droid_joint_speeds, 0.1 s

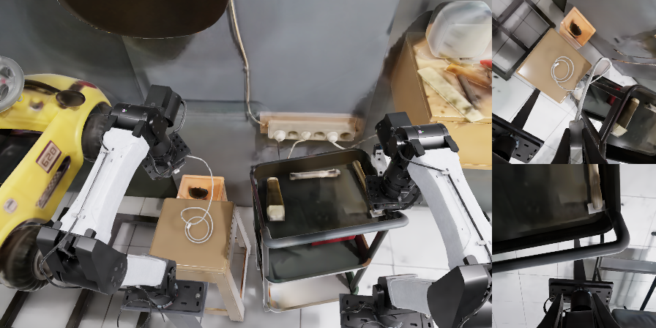R joints 10 68 71 -89 1 5, 178 -239 195, 8 0 -100, 9 -100 1, 30. L joints -9 70 79 -82 -5 -51, 232 249 235, 31 5 -95, 65 -74 17, 12. Camera -247 -16 887, 60 11 -79, 10 -99 -6

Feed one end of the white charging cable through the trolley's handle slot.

[-0.16, -0.03, 0.02, 0.01, -0.01, 0.30, 0.69, -0.01, -0.02, 0.48, -0.13, 0.05, 0.29, 1.00]
